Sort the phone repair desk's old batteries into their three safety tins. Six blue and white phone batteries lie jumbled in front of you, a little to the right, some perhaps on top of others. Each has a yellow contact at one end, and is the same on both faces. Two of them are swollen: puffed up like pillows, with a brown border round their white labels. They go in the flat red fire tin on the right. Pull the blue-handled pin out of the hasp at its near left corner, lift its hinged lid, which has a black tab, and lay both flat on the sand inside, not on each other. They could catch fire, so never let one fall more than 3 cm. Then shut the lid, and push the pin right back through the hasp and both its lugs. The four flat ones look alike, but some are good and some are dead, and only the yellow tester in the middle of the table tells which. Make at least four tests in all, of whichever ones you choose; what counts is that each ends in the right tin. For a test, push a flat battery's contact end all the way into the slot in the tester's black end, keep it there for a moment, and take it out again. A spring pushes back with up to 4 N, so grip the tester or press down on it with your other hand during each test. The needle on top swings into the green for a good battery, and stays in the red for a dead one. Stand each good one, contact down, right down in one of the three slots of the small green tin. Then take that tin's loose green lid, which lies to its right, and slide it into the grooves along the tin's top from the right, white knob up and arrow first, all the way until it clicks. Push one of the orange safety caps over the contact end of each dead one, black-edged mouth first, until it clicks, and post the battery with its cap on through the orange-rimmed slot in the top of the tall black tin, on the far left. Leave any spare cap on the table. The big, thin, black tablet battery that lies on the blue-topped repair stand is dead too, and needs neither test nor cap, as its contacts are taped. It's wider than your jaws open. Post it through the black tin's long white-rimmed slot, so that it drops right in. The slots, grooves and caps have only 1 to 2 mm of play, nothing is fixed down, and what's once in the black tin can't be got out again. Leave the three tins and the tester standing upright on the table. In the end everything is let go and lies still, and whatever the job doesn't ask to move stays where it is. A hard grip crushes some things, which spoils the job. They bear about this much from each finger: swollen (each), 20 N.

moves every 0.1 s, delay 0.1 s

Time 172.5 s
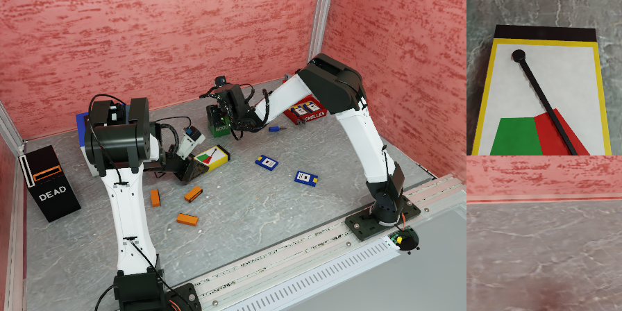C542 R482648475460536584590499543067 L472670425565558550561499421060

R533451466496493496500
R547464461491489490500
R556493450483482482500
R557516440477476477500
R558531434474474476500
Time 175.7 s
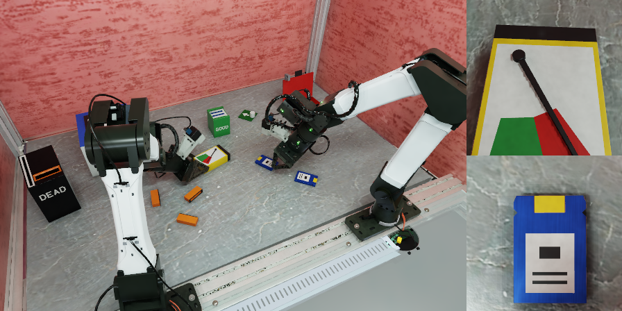C542 R528666426460588525557503582067 L472670425565558550561499421060

R484509512504500506500
R490513507503500504500
R494517505
R496516503
R496513503
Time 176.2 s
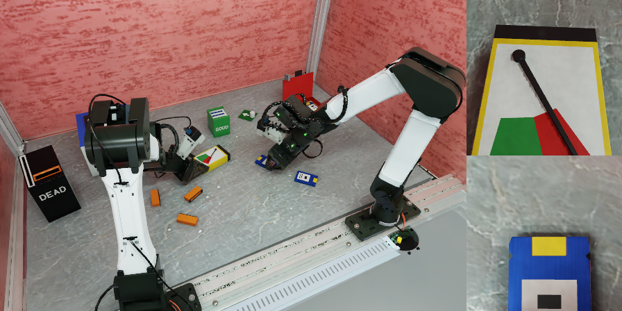C542 R524670428456585528557503582067 L472670425565558550561499421060

R497508502
R498506501
R499506501
R499506500
R500506500
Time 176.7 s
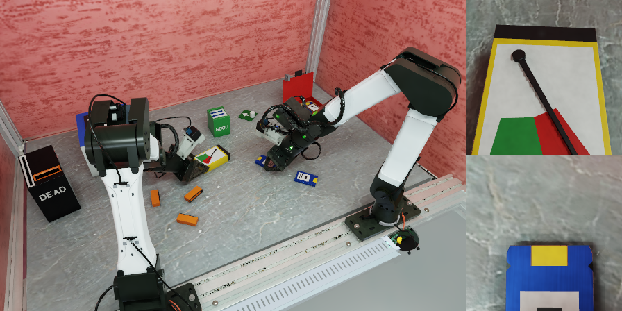C542 R523670429455584529557503582067 L472670425565558550561499421060

R501506499
R501504499
hold
hold
hold
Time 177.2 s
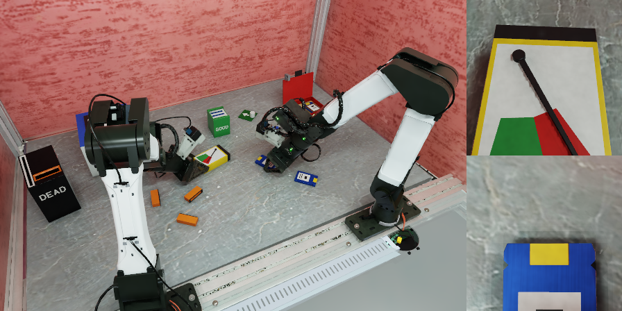C542 R523671429455585529557503582067 L472670425565558550561499421060

hold
R500500500499500499494
R500500500500500499494
R500500500500500499487
R500499500500500500487
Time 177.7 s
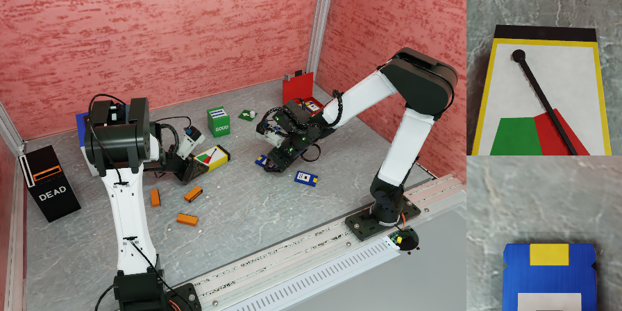C542 R523672429455585528557503582058 L472670425565558550561499421060

R500499501500500500487
R500499501500500500487
R500499500500500500487
R499499500500500500487
R500499500500500500487
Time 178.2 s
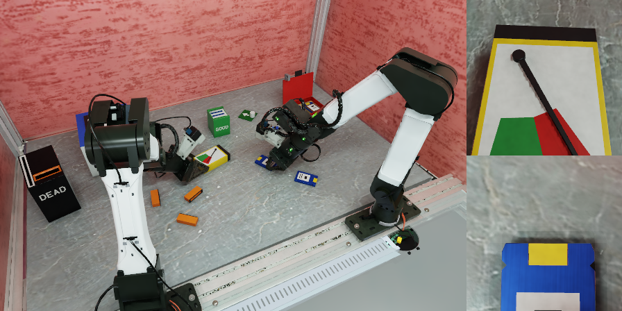C542 R523672429455585528557503582041 L472670425565558550561499421060

R500499500500500500494
R500499500500500500494
R500499500500500500494
R500499500500500500504
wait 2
R497493502501500501500
R495486504502500502500
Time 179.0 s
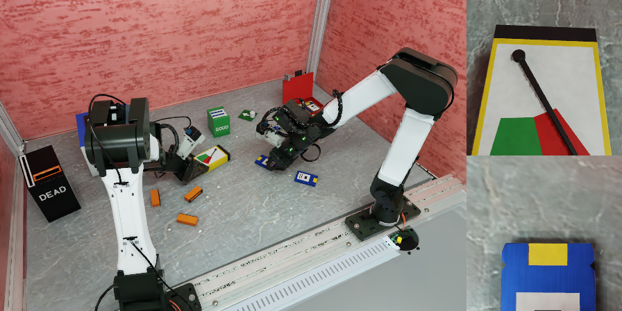C542 R523672429456585528557503582041 L472670425565558550561499421060

R493475505503500504500
R491465507504500505500
R485460515504498504500
R482462521503495501500
R472476530500477492500
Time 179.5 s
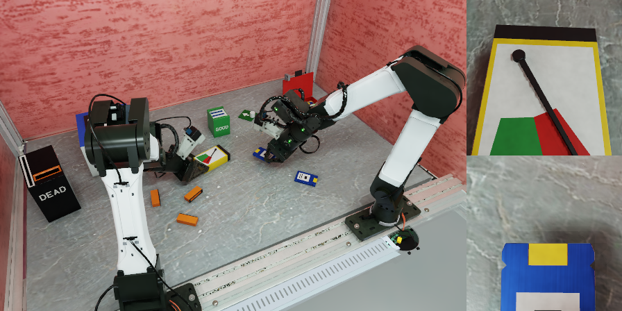C542 R519661432453583530556502583041 L472670425565558550561499421060

R467493534497460483500
R474510520495446482500
R487518500493439484500
R498516481491436489500
R497510478489434494500
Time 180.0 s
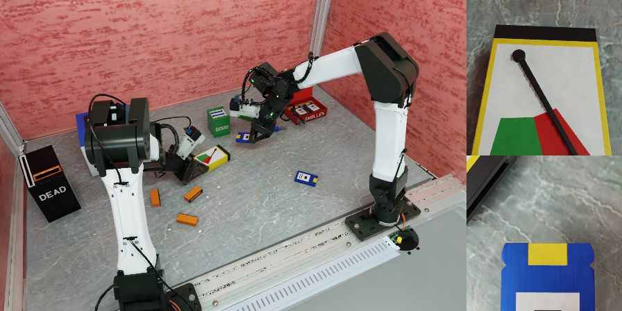C542 R509660444460592500498499600041 L472670425565558550561499421060

R488509496490435504500
R483511513490436512500
R483516518492452513500
R485518511494466512500
R489515486493479507500
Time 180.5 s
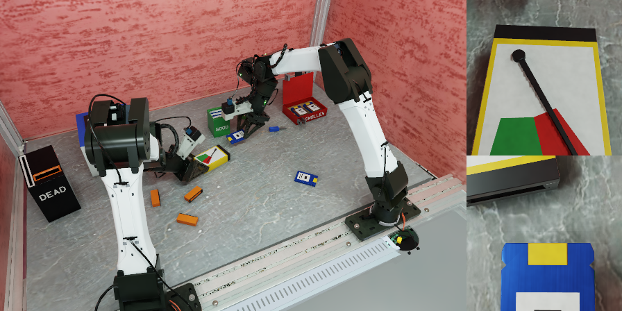C542 R503665455461588475445499584041 L472670425565558550561499421060

R486511475493486504500
R488508474494491503500
R489509477494494502500
R494509483494496501500
R498510487494498500500
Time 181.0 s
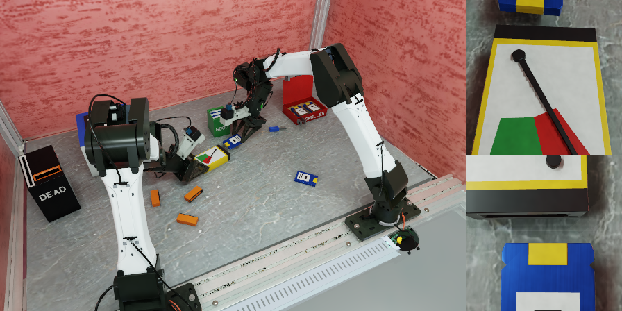C542 R500666451461587470436498577041 L472670425565558550561499421060

R499510488493499500500
R499510488494499500500
R499510489494499500500
R499509489494499500500
R499509489494499500500
R500507491495499500500
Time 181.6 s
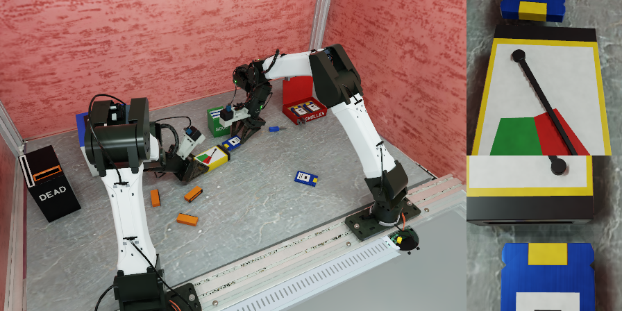C542 R499667450461586467435500576041 L472670425565558550561499421060

R500503493497499500500
R500500497
R501498499
hold
hold
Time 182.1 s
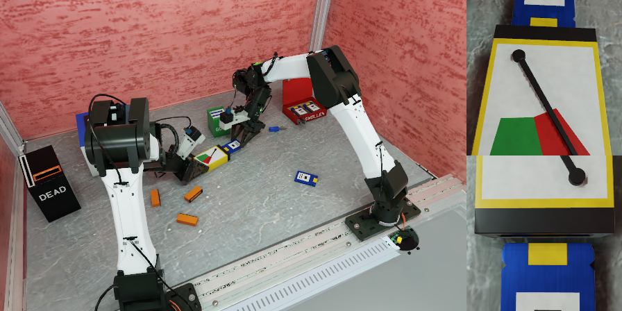C542 R499668448461585464435502576041 L472670425565558550561499421060

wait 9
R498499501
R497499500
R496499499
R494499498
R493499497501500500500
R493499496
R494500498
R495499499
